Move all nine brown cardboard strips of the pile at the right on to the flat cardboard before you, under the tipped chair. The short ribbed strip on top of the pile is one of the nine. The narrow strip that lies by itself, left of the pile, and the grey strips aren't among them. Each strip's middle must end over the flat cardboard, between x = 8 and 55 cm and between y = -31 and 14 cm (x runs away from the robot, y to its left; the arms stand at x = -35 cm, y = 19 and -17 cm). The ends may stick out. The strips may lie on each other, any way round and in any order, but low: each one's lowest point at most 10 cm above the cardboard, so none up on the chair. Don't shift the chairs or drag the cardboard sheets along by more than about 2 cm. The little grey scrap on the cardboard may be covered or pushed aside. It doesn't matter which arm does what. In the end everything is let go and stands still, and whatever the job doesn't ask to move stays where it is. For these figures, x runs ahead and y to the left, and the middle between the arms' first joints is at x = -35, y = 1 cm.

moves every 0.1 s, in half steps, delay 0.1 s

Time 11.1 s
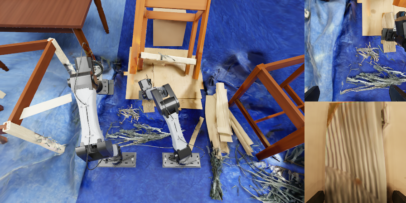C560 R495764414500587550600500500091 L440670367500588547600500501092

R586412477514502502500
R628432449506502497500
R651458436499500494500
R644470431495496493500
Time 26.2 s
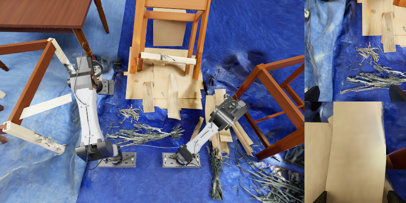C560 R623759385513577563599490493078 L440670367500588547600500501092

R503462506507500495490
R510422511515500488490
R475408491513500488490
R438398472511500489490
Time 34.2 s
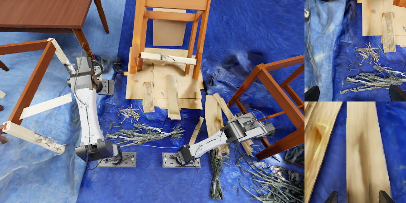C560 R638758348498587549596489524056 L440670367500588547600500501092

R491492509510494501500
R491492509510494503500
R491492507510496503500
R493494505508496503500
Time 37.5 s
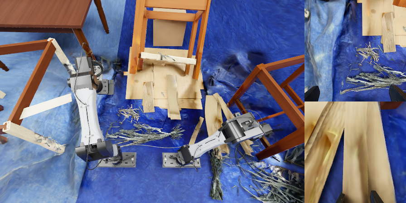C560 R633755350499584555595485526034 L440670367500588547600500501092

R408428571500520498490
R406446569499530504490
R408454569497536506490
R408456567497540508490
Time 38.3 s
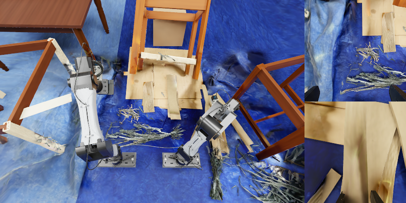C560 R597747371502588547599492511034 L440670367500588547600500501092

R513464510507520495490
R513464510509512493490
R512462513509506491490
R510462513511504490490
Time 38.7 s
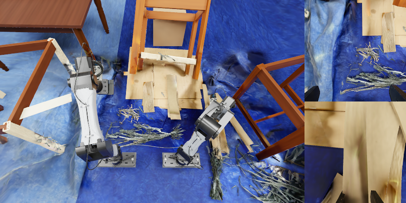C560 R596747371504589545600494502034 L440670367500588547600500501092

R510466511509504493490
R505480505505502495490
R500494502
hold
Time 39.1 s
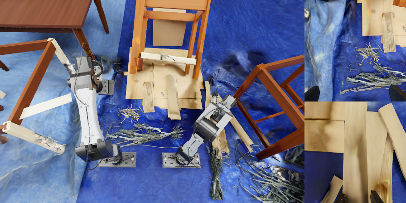C560 R597743373508587549600491500034 L440670367500588547600500501092

hold
hold
R452506520502498498490
R405512541501498496490
R366518552501498496490
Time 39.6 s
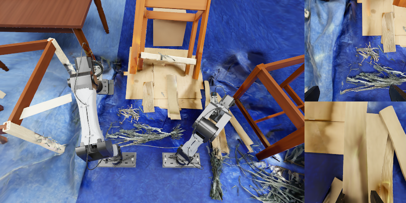C560 R593743375510586550599488501034 L440670367500588547600500501092

R365522550499504496490
R377524546499510494490
R383524550499514494490
R388528555497516494490
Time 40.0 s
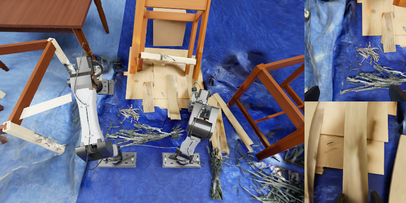C560 R568745386509584554598485508034 L440670367500588547600500501092

R392538555494516499490
R398536570496518499490
R401522588502518498490
R397522592502516498490
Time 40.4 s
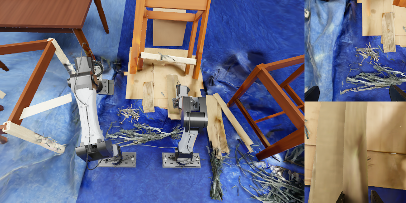C560 R546750395509585552598484509034 L440670367500588547600500501092

R394528587500516498490
R407550577499514496490
R418568569501514496490
R459564542499512496490
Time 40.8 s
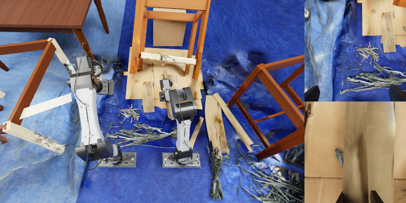C560 R526755408510585552598484507034 L440670367500588547600500501092

R489548524499510496490
R506524517502508498490
R509514521504506497490
R508514517502506498516
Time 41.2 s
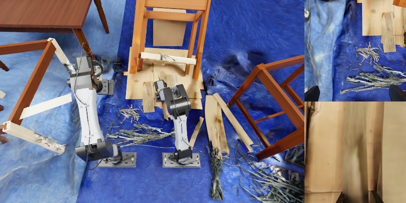C560 R522761410512585551599484505034 L440670367500588547600500501092

R508516515499504496516
R506514513499504496512
R506514513
R508514513
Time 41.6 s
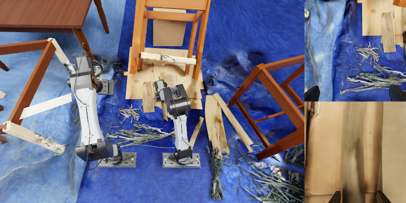C560 R522761411512585551599484504048 L440670367500588547600500501092

R508514513
R507512507
R504508503
R504504501
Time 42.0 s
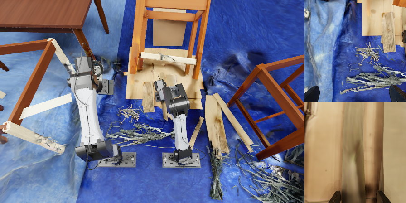C560 R522763412513585551598483503048 L440670367500588547600500501092

hold
hold
R500460514510500501500
R500420530519502504500
R544414500513500494496
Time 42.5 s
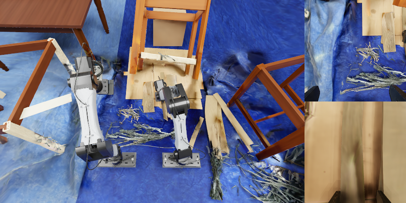C560 R522763412514585551598482503048 L440670367500588547600500501092

R589412470506498487500
R629430435495498478493
R642458411484494472495
R635470404480490470493
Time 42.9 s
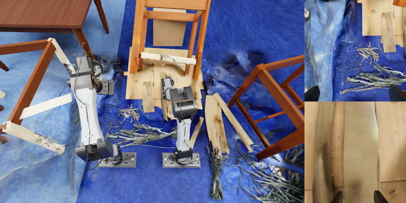C560 R537752408520583553597477498042 L440670367500588547600500501092

R631468406482488470495
R631466410484486468492
R631472410481486466493
R631480410481484464490
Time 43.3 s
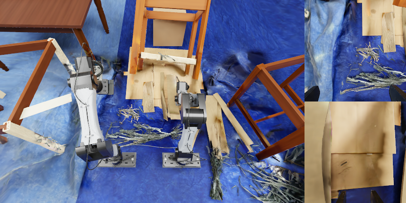C560 R560748394532584544593464501032 L440670367500588547600500501092

R632486412481482462493
R632488414481482460490
R630490412478480458492
R628490413476480459490
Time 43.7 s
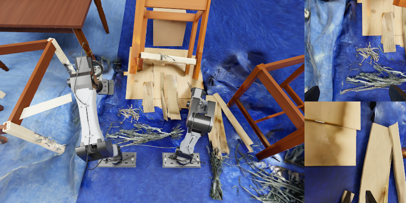C560 R584747381546580539585448505019 L440670367500588547600500501092

R627492411474480459493
R628492413474480459493
R625496411473480461500
R615506412472480471494
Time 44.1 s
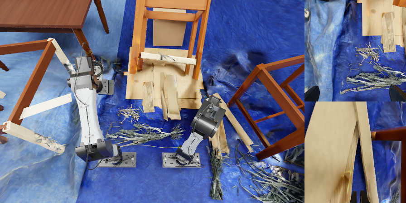C560 R610744369563569534571430509006 L440670367500588547600500501092

R606522413472478486500
R603524424479478497500
R613514441490476499500
R616526479500476498500
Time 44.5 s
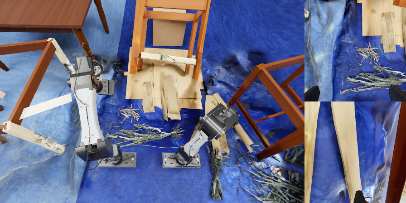C560 R632747351569568525566426517000 L440670367500588547600500501092

R608554506502476498500
R553564521500476502500
R511552521500478502500
R495518521502482500500
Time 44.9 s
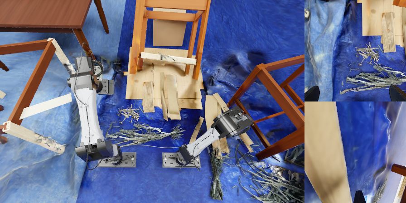C560 R649755348569568527565426520000 L440670367500588547600500501092

R494502519504486499500
R496496515504488499500
R496496515504490499500
R496496513504490499500
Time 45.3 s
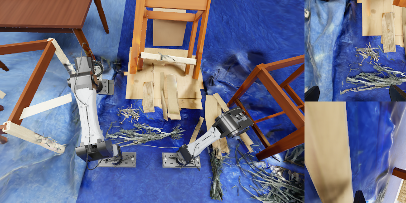C560 R648757349568568529564427522000 L440670367500588547600500501092

R496496513504492499500
R495498511502492500500
R497498506
hold
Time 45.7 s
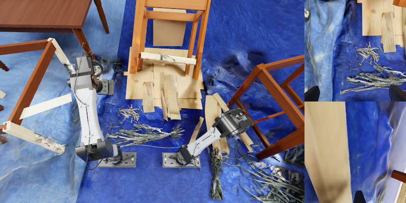C560 R648757350567567531563426523000 L440670367500588547600500501092

hold
hold
hold
hold
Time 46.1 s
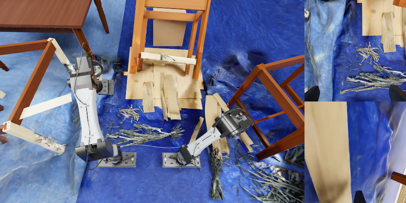C560 R648757351566567533563426524000 L440670367500588547600500501092

R517518504503502494500
R534536510506502485500
R533552508503502492500
R522556501
R518548502
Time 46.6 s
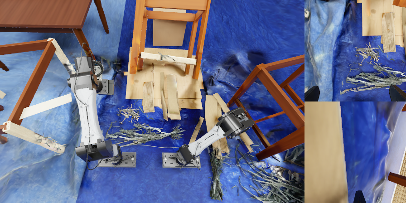C560 R653762352571562534558422522000 L440670367500588547600500501092

R517546504
R506540499
R497528496
R476524487497500506500
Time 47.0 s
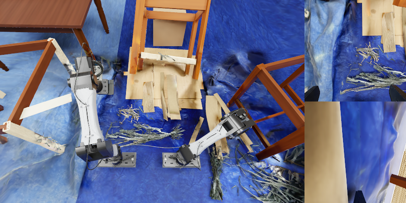C560 R656766354572560535556420521000 L440670367500588547600500501092

R461524483497500506500
R445526477497500506500
R436526474495502509500
R428528471495502511500
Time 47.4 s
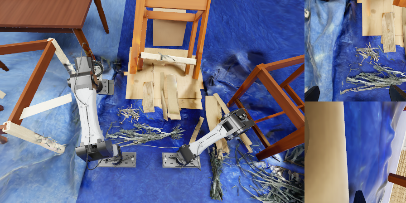C560 R654765353574557536554418520000 L440670367500588547600500501092

R426528471494502513500
R425530470494502513500
R422530472494502515500
R435532478494502515500
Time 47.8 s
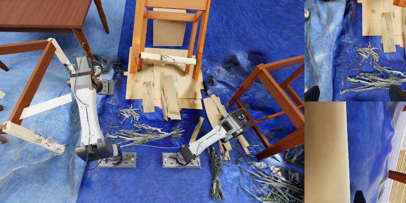C560 R648765349575556536553417519000 L440670367500588547600500501092

R450532484494502515500
R477482497500502502500
R497432506505502491500
R485430512506502517517
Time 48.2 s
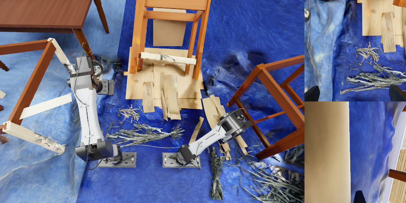C560 R645764348574556536553417519000 L440670367500588547600500501092

R474438516505500542517
R467446523508500558529
R472446530514500561518
R472454534516500562525
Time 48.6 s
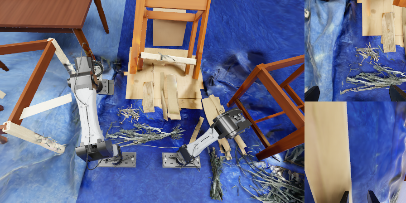C560 R638759348554577533575438523030 L440670367500588547600500501092

R472464532517500564518
R474472534517502566518
R471484538519502566510
R471506542519502570513
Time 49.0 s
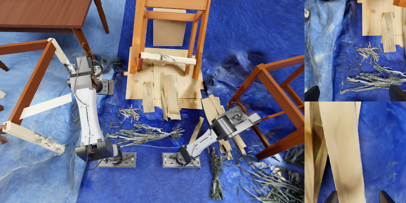C560 R633755351520592534593471522058 L440670367500588547600500501092

R463524539516502575509
R476516531515502551505
R489504524513502524500
R494494515510502511500
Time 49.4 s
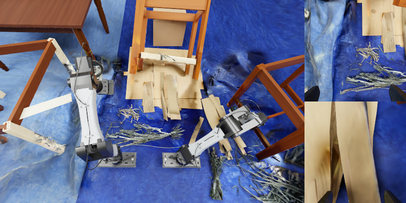C560 R629758355490592539598502522069 L440670367500588547600500501092

R495496509505502507500
R493500505503502506500
R492504501501504506500
R494504501501504506500
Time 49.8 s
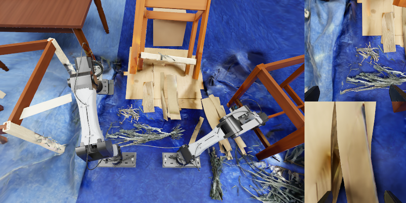C560 R629757356488590541598503522069 L440670367500588547600500501092

R494504499
R496504499
hold
hold
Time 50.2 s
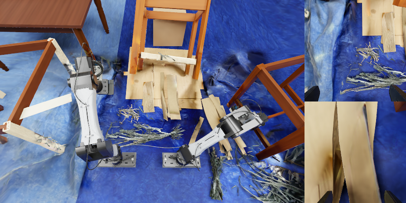C560 R628757356487590542598505520069 L440670367500588547600500501092

hold
R504506501502480488500
R510512503507462473500
R508520503505464475500
R500530498502474486500
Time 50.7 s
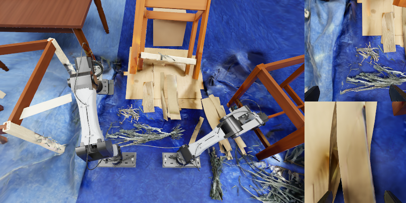C560 R630757357490590543596498527069 L440670367500588547600500501092

R489546493499484496500
R489554493498490498500
R489548493498494500500
R487540494
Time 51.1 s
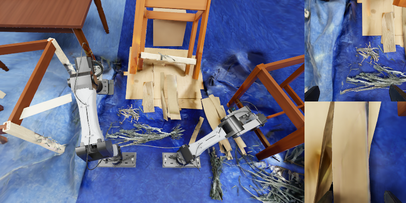C560 R631762358491590544594493534069 L440670367500588547600500501092

R489528493
R487518494
R485516494
R485516494
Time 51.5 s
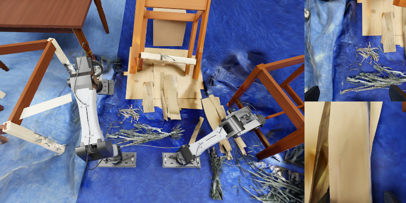C560 R632765358491589544594493534069 L440670367500588547600500501092

R485516494
R485516494
R485514494496496501463
R485514492496496503463
R494508497498496500483
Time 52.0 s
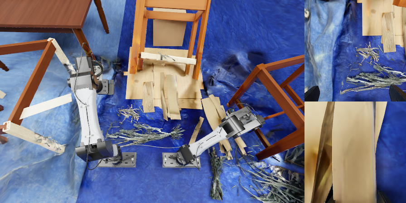C560 R630766357490589544594493534049 L440670367500588547600500501092

R498504498498498498485
R500504498498498498485
R499504496496498499485
R515458506503498490490
R533412518511500478490
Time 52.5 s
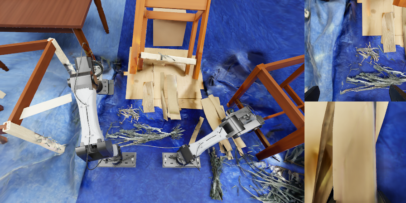C560 R630766357490589544593493535048 L440670367500588547600500501092

R492396519511500478490
R453384522510502481490
R418392533509504489490
R404408539507510495490
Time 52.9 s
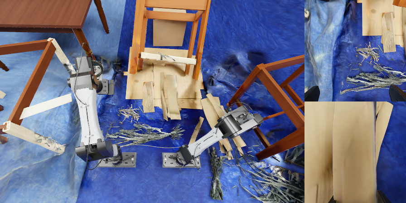C560 R623758357493589544592488537048 L440670367500588547600500501092

R399428542504522503490
R397438544501534510490
R397442548500542512490
R398446550500546514490
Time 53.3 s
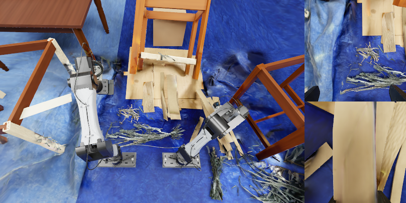C560 R603751362492590542594492534048 L440670367500588547600500501092

R399448548500548516490
R399450548500550518490
R400452550500552518490
R400452552502552518490
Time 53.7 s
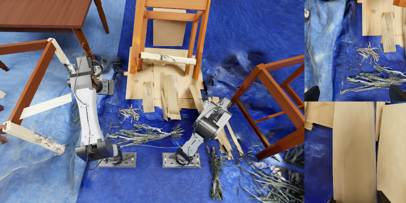C560 R582748367490592538598502520048 L440670367500588547600500501092

R440458538506542511490
R479464527507534507490
R507468519508524501490
R513468519510516499490
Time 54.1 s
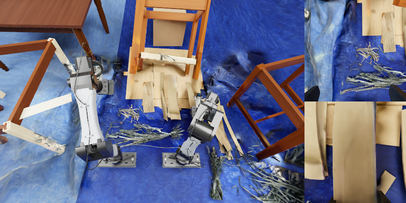C560 R571747370490593536599509505048 L440670367500588547600500501092

R511466519512512498490
R509466519512508496490
R508470517510506497490
R504482514506504499490
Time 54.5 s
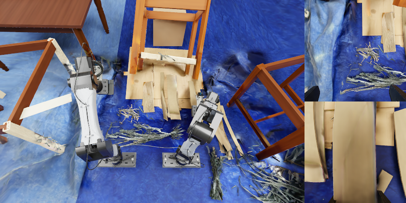C560 R572744371492592539600508500048 L440670367500588547600500501092

R503490510
R503492510
R503492510
R503492508
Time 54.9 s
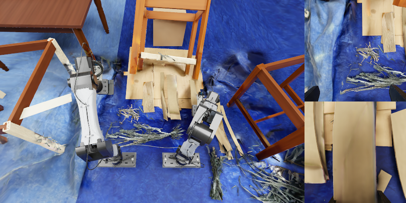C560 R572744372493592539600508498048 L440670367500588547600500501092

R503492508
R501492508
R501494506
R501496504
hold
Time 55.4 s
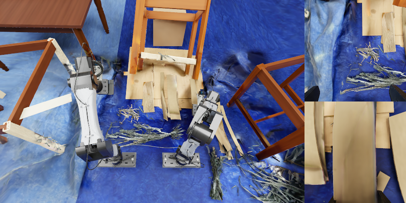C560 R572743372493591540600508499048 L440670367500588547600500501092

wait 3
R455508524501500492490
R412516550502502484490
R378528556498506484490
R382546538489516489490
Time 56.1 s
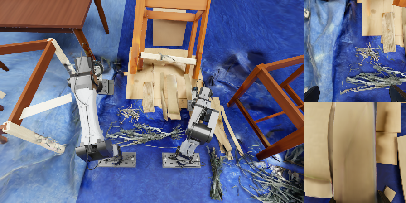C560 R562740382496588547600501506048 L440670367500588547600500501092

R393558532485522492490
R403558541485524494490
R403544559493522495490
R402538565497522494490
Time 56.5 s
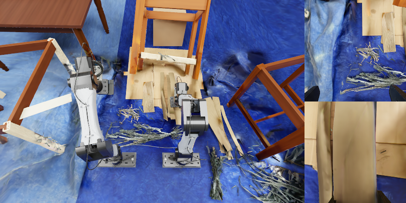C560 R539746391498590543600499507048 L440670367500588547600500501092

R399542564495520495490
R399546562495518495490
R416566551493518495490
R431586543493516495490
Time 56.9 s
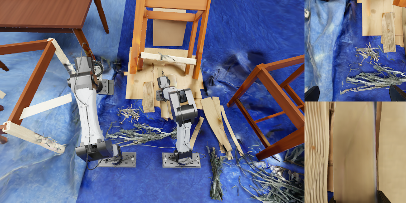C560 R517749404498590544600499505048 L440670367500588547600500501092

R470584518493516493490
R500570500493514493490
R518544496495512493490
R520532497497510492490
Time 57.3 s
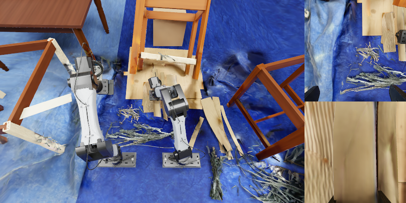C560 R509758408500591542600500502048 L440670367500588547600500501092

R520532495497508492516
R519534493497506492516
R519534491495506493512
R521536487493506491500
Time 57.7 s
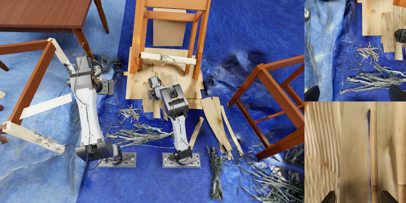C560 R509757409500590544600500501063 L440670367500588547600500501092

R521536487493506491500
R521536487493506491500
R517530490493506493500
R513516492496504497500
